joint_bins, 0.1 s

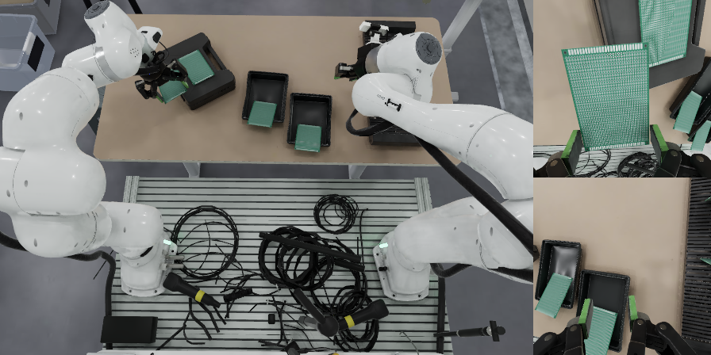R joints 22 -26 2 -152 22 155 6, 463 -197 188, 40 34 -85, 10 -94 -32, 41. L joints -3 -15 0 -140 -22 121 -15, 434 318 129, -3 -32 -95, 41 -87 28, 80. Camera -215 18 1148, 35 1 -94, 2 -100 -1

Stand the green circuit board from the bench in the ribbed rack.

128 127 128 129 132 127 130 129 124 130 127 131 124 127 134 156
